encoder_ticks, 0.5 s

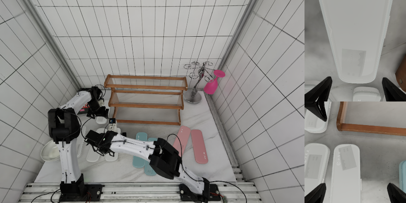R joints 71 133 117 -54 33 62, 266 158 95, 62 8 -78, 6 -100 -5, 93. L joints 0 130 110 -72 0 0, 432 309 42, -5 1 -100, 0 -100 -1, 87. Camera -56 -59 791, 65 0 -76, -1 -100 0
2853,3558,3375,1439,2429,2751,93,2048,3533,3304,1224,2043,2053,87

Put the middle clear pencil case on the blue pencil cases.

2871,3682,3509,1376,2438,2768,93,2098,3321,3086,1252,2044,2113,88
